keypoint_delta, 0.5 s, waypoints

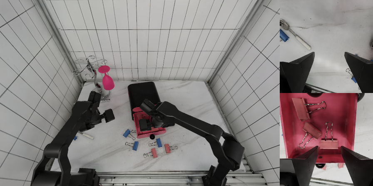R 85 673 307, -4 98 21, 98 0 18, 49. L -235 666 319, -4 98 19, 92 -4 40, 67. Camera 802, 0 77 64, 100 0 0

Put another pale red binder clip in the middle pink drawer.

R501490501503500499493500497 L499501501504499501496499497
